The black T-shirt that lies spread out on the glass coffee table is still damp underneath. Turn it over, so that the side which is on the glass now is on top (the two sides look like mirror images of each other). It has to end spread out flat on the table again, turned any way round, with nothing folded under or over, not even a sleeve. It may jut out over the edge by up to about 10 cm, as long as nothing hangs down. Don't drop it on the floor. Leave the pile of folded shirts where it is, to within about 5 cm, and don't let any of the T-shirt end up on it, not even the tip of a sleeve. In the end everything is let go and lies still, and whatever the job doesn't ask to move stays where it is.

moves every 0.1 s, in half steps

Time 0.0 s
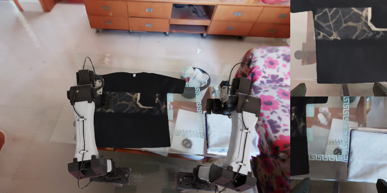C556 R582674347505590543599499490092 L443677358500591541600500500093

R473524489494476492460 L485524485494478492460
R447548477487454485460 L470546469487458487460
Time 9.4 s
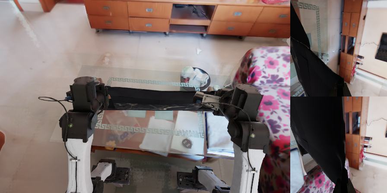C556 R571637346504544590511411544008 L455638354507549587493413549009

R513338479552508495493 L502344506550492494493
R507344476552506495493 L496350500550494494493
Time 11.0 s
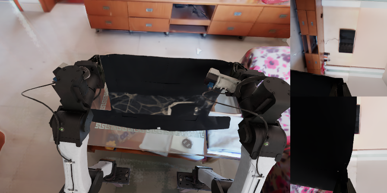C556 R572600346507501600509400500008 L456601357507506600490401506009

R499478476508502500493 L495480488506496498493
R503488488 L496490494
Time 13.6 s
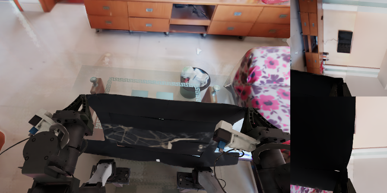C556 R570603303505498600509400497008 L453604316504505600488401506009

R505608488480506503493 L501600482484504503493
R505616530474504503493 L501610518478502503493
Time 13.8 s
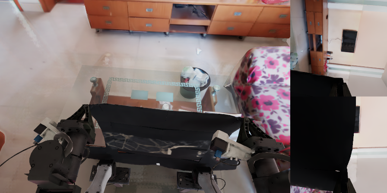C556 R570612302506504600509400504008 L453614315506512599488401512009

R505612552472504503493 L502606542474500503493
R508592576474504503493 L503584568478500503493
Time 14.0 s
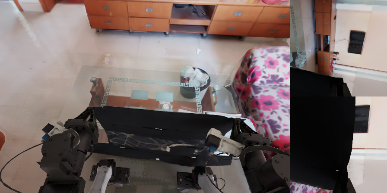C556 R570621307506513599509401512008 L453623319505520598488403521009

R508574590478504503493 L506568584480502503493
R512566624478504503493 L505560610482504503493
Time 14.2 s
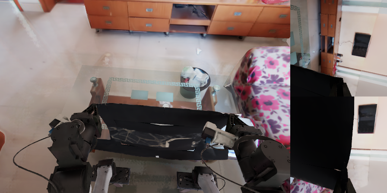C556 R570626315506518598510402517008 L453628326505525597488404525009

R513548593484504501493 L510540588486506503493
R510558618478502501493 L508552618480498503493
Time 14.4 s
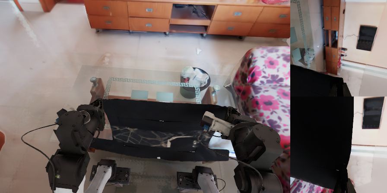C556 R573630323512523597511403521008 L457632334513529595492405530009

R494558622480490503493 L486554627480482501493
R493564635478490505493 L487560633480484501493
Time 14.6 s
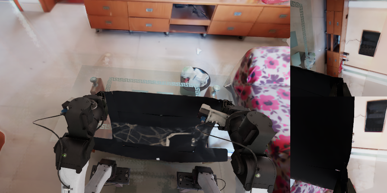C556 R572633333508527596511404526008 L456636345507534594490407534009

R496580630474492505493 L492572623476492501493
R490584621476490503493 L487576611478492501493
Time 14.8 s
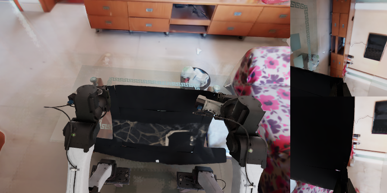C556 R572639345506534594511406533008 L456642356505540591490409541009

R465582602478486503493 L463576598480492501493
R445582595480484503493 L442576591480494501493
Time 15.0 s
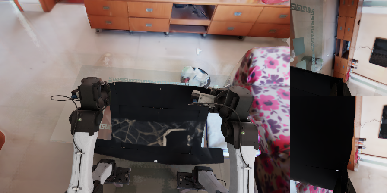C556 R568646355501540592509409540008 L452650365501547588488412547009

R432578585482496503493 L430568584484508501493
R434580583482510501493 L432566583486522501493
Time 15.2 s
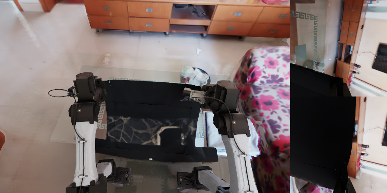C556 R560651362496544590507411544008 L444655372500551586486415550009

R438582585480516501493 L436570583484526501493
R444582585482518501493 L442572585486524499493
